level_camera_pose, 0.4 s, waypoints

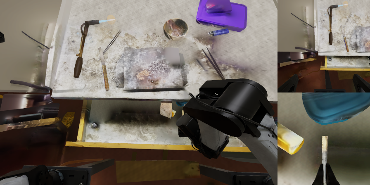R 207 722 129, -2 85 52, 100 0 4, 6. L -295 199 182, 2 89 46, 100 -1 -1, 95. Camera 514, -2 93 36, 100 2 0
R552681282498585552600500504006 L426550296502589546600499499095

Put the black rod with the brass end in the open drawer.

R551681283497585552600501505000
